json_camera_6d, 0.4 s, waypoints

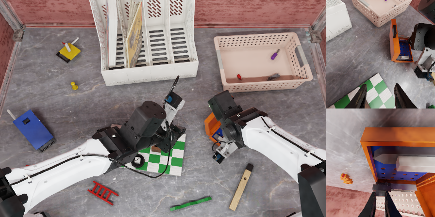R 253 65 848, 41 5 91, -71 -61 35, 14. L 36 51 772, 60 -13 79, 72 52 -46, 43. Camera 847, -1 -42 -91
{"right": {"position": [0.253, 0.065, 0.848], "rotation": [-0.570, 0.793, 0.214, -0.713, -0.607, 0.351], "gripper": 0.014}, "left": {"position": [0.036, 0.051, 0.772], "rotation": [0.355, -0.842, -0.406, 0.718, 0.524, -0.458], "gripper": 0.043}}

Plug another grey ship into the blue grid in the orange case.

{"right": {"position": [0.243, 0.061, 0.849], "rotation": [-0.597, 0.779, 0.193, -0.721, -0.626, 0.297], "gripper": 0.000}, "left": {"position": [0.036, 0.051, 0.772], "rotation": [0.355, -0.842, -0.406, 0.718, 0.524, -0.458], "gripper": 0.045}}
